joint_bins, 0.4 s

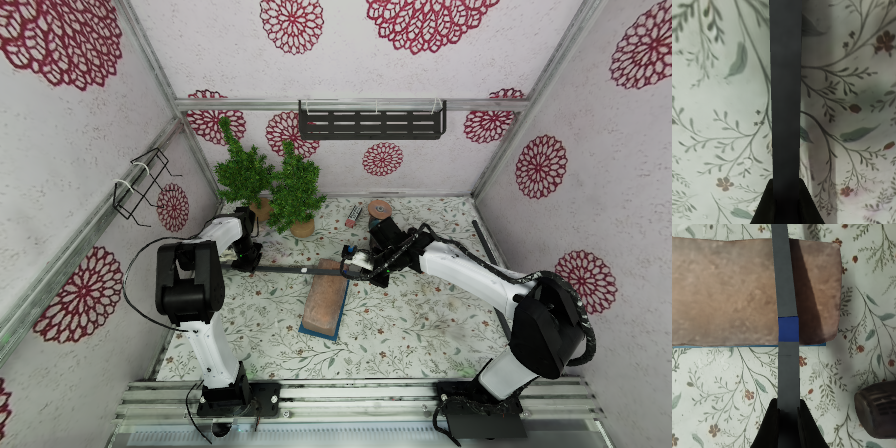R joints 36 99 74 -43 -17 -35, 293 -25 125, 14 46 -88, 97 -26 2, 14. L joints 5 115 81 -57 -3 -76, 366 343 43, -1 6 -100, 98 -19 -2, 14. Camera -56 59 795, 63 0 -77, -1 -100 0

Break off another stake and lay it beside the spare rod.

116 113 117 121 122 115 0 128 128 128 128 128 129 0
